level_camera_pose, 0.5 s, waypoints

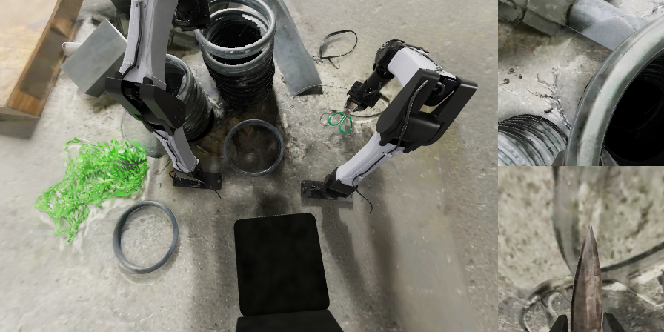R 394 659 383, 0 100 -2, 80 -1 -60, 28. L -179 422 533, -12 85 51, 99 4 15, 23. Camera 717, -4 98 21, 100 4 0
R599665346500600498580499440028 L455605383488585551599504515023

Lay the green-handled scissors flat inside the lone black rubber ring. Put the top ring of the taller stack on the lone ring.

R598663346500600499579499439000 L456603383490584553599501516000
